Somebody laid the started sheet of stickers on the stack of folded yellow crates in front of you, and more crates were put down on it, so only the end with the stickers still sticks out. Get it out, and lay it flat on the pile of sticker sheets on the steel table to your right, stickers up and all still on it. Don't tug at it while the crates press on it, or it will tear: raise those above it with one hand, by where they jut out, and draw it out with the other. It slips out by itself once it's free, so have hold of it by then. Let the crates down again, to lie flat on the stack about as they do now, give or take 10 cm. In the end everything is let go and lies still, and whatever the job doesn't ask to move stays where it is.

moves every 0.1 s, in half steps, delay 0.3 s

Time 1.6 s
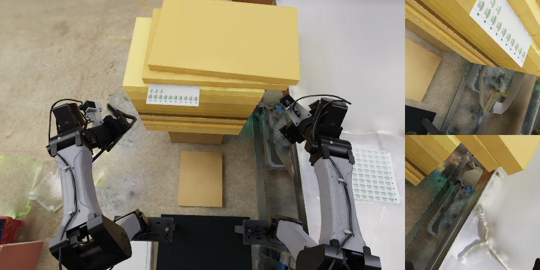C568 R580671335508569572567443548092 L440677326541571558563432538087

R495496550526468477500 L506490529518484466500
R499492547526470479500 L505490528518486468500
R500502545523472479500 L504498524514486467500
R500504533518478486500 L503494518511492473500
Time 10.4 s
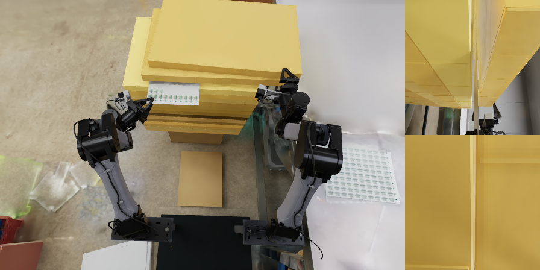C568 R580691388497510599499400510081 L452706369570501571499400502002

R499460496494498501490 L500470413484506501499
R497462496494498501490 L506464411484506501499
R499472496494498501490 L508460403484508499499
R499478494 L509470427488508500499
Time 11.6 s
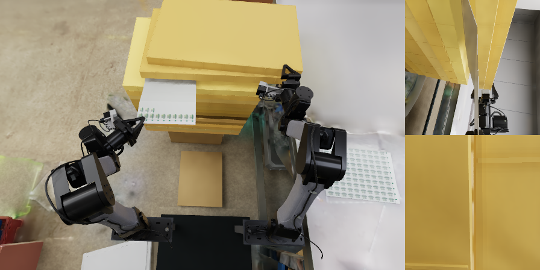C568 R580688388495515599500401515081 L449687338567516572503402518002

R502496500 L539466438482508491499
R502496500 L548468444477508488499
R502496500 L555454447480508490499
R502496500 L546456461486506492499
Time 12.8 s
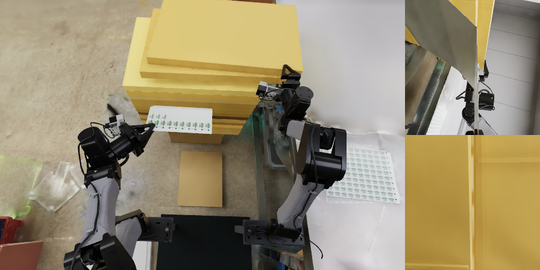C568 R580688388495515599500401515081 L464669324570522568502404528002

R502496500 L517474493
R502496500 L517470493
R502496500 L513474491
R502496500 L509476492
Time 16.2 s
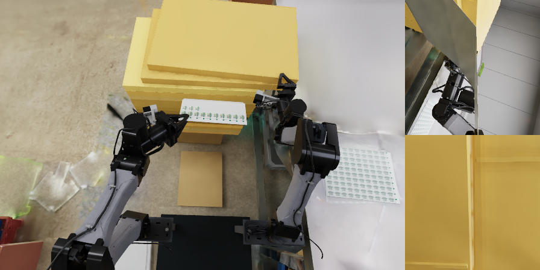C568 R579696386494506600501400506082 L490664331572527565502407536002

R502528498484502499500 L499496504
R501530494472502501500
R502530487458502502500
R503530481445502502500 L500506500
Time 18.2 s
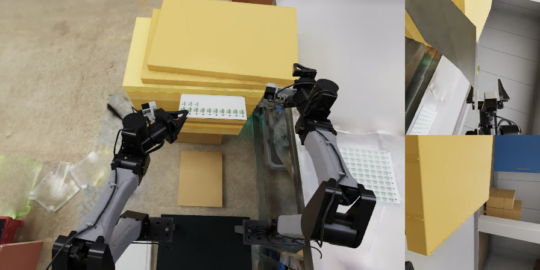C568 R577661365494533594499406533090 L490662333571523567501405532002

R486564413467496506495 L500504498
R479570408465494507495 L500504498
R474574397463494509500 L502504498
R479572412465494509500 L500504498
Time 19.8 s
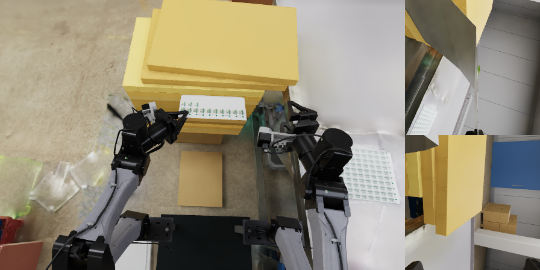C568 R560646322482535592498406535078 L490663332571524567501405532002

R466542460465510500494
R459552467463512499494
R445552468465510497500
R467550476469514496500
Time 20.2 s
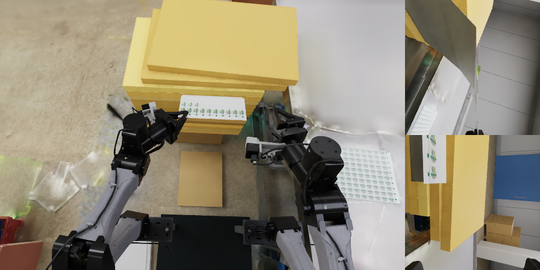C568 R549642315476535590499407536076 L490663332571524567501405532002

R485550487470518491500
R491554496471520489500
R487556498471516487500
R485558499473514487500
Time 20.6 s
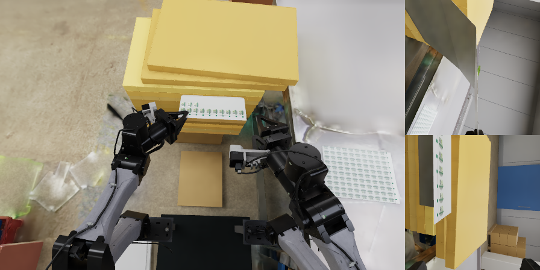C568 R537640310469537588501408539073 L490663332571524567501405532002

R496554499475514486500
R500552498477514486500
R502550498479512484500
R502550498479512484500
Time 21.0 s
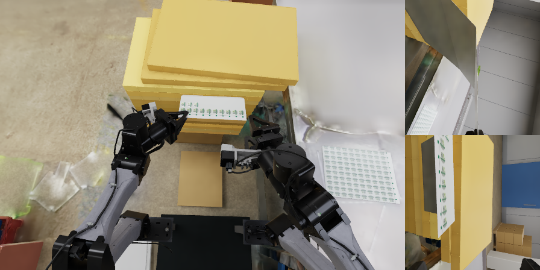C568 R531640309469539587503409542073 L490663332571524567501405532002

R500550500478510482500
R500550500478510482500
R504552499480510481500
R510554498480510481500
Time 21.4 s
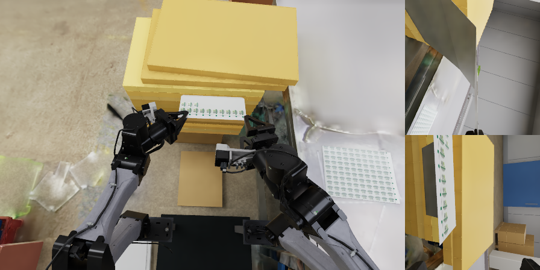C568 R528639309469539587504409542073 L490663332571524567501405532002

R514556499480510481500
R516554499480510481500
R516554499480508481500
R516554497480508481500
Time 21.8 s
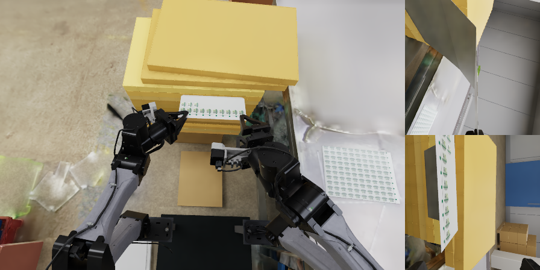C568 R526640310470541586503410543073 L490663332571524567501405532002

R513548495483506483500
R511538494485504487500
R509528494490502490500
R507514495495500495500
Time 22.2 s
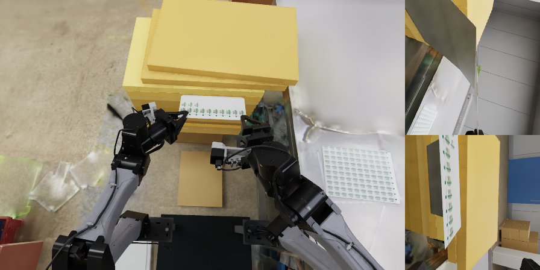C568 R528644310475546585501412548073 L490663332571524567501405532002

R503506495
hold
hold
hold
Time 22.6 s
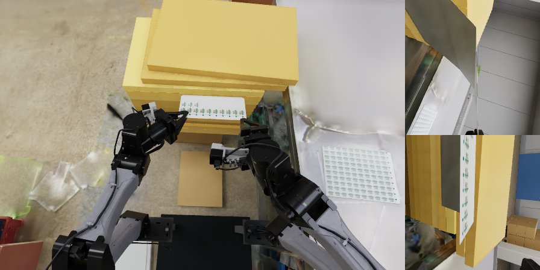C568 R528647310477550584498414551073 L490663332571524567501405532002

hold
R483514517506504499495
R468530535510508500495
R458546557516512499491
R458556571520518498493
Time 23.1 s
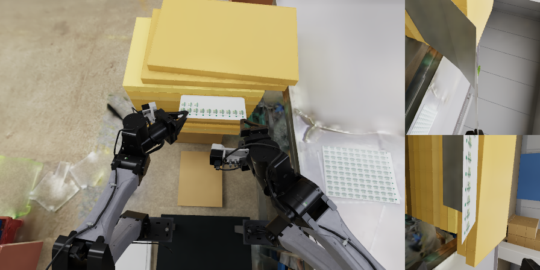C568 R528647310477549584498413550070 L490663332571524567501405532002

R462550576522518500500
R469534573525516503488
R479510563528514507488
R484502556525512505493
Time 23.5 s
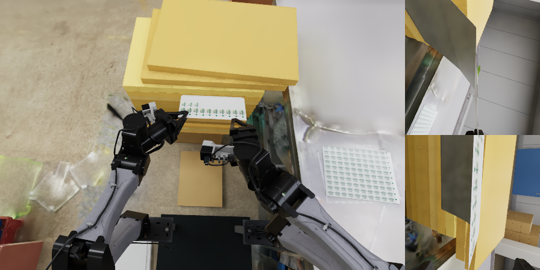C568 R522658317484548586495413548062 L490663332571524567501405532002

R489506547521510502500
R494508542516508501482
R497510535512506500482
R500512531510504500491
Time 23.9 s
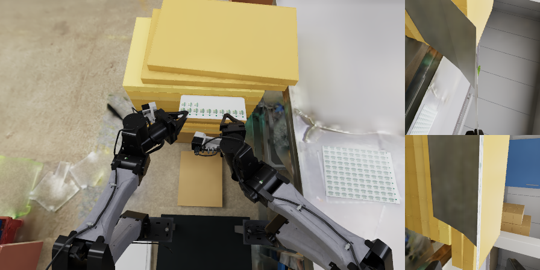C568 R519660325487540591500408540050 L490663332571524567501405532002

R504514530508504499500
R505516528507504497500
R503520528506504497500
R503520524506502497500
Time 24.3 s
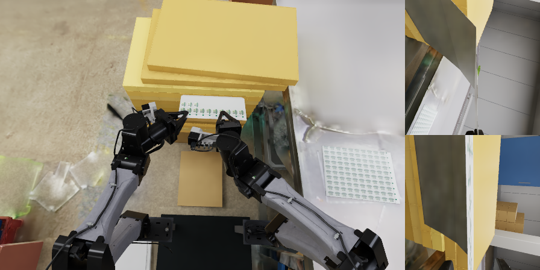C568 R517660328488535593501407536033 L490663332571524567501405532002

R506520519504502497486
R507516513502502498486
R506516509502502498492
R504516509
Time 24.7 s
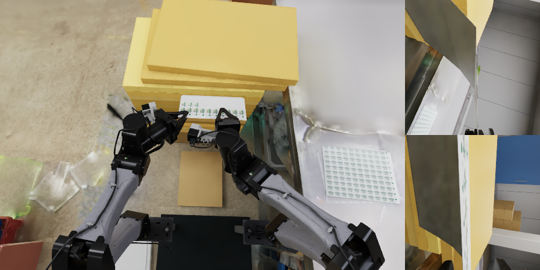C568 R517661331489534594501406534027 L490663332571524567501405532002

R504516509
R505514507
R505510503500500498481
R500504502500500500481
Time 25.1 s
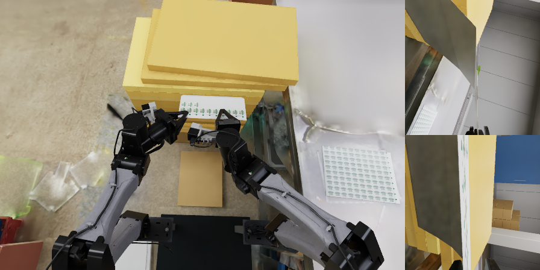C568 R517662332489533594501406533019 L490663332570524567501405532002

R498500500500500500495
hold
hold
hold
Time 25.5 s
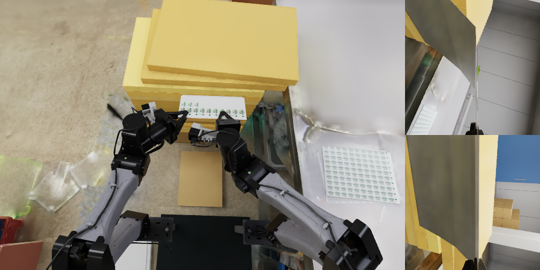C568 R517663332490533594500406533002 L490663332570524567501405532002

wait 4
L500500500500500500523
L500500500500500500523
L500500500500500500516
R500496500
R500496500
R500496500
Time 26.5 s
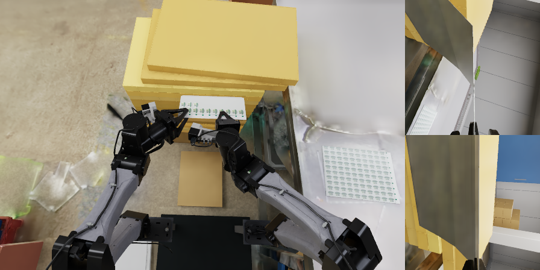C568 R517663332490534594500406534002 L489663332570524567501405532024

R500496500 L500500500500500500521
R500496500 L500500500500500500521
R500496500 L500500500500500500511
R500496500
R500496500
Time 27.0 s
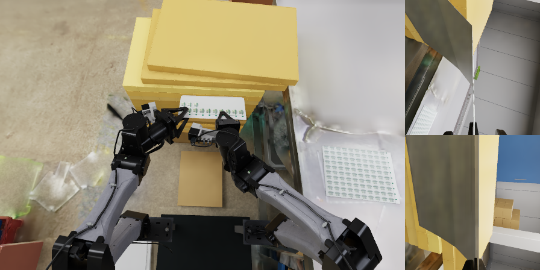C568 R517663332490534594500406534002 L489663332570524567501405532044

R500496500
R528494489500510500499 L486498488500500500508
R557494479500520500499 L469494475500500500508
R582494470500528500499 L453490466498500500519
R601498463500534500499 L448490463498504500515
R611514461496538499499 L452496460496508501507
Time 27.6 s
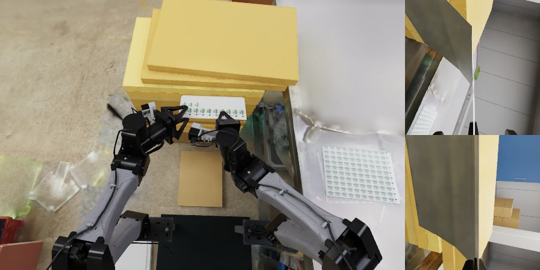C568 R520662331494532594501405533002 L486662331569523569501405531055

R588526469491532498499 L469506467494510499500
R586528469491532498499 L468504469492512500513
R591528466491532498499 L462500471493512497514
R605526462491536498499 L446490472495510497508
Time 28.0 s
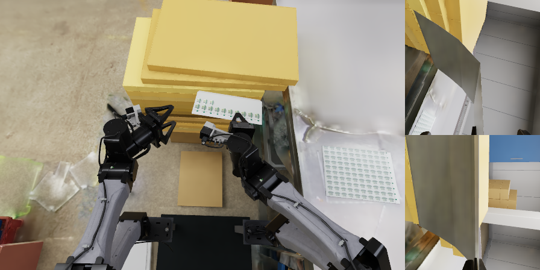C568 R532659328506530595506405530002 L477659328566522571500404530066

R587522467494530499499 L465480476500512498500
R583524468492530500499 L468468480502514498513
R587530467492530500499 L464462482504516497512
R601532463490534500499 L448462485502514498507
